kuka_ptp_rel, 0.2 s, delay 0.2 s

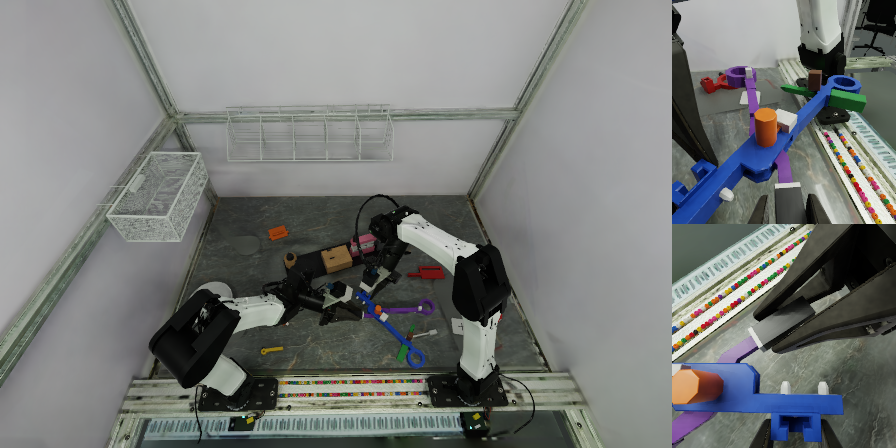R joints 31 115 96 -88 -40 -116, 227 -47 150, -52 44 -74, 65 76 0, 26. L joints -36 88 31 26 64 26, 168 -7 146, -22 -95 -22, -97 22 4, 23. Camera -114 58 871, 64 -2 -77, -2 -100 1

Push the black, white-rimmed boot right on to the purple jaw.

R: PTP_REL {A1 0.09, A2 -0.06, A3 0.35, A4 -0.28, A5 0.12, A6 -0.29}
R: GRIP(14.1)
L: PTP_REL {A1 0.99, A2 -0.63, A3 0.20, A4 -1.99, A5 0.79, A6 1.32}
L: GRIP(21.8)
